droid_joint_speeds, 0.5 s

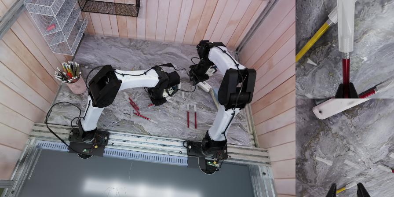R joints 11 111 92 -73 -8 73, 346 -219 101, -7 13 -99, -88 -47 0, 24. L joints -57 118 92 -64 0 3, 212 -21 56, 0 1 -100, -87 -50 -1, 7. Camera -192 -1 850, 47 3 -88, 11 -99 2

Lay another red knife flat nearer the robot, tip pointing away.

[0.00, 0.00, 0.00, 0.00, 0.00, 0.00, 0.73, -0.17, 0.04, 0.05, -0.01, 0.01, -0.89, 1.00]
